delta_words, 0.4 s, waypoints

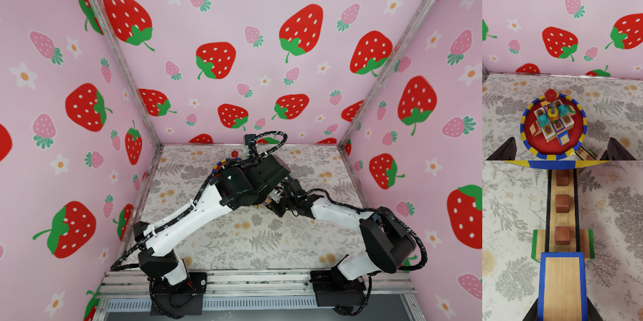R 146 824 415, -51 78 37, 61 3 79, 31. L 25 490 403, -8 40 91, 100 1 8, 75. Camera 904, 1 78 63, 100 -2 0

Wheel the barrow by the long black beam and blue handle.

R left 9 up 17 away 13 tipaway 4 tipleft 2 close 31 L left 10 down 2 near 6 tipaway 1 ccw 1 open 1
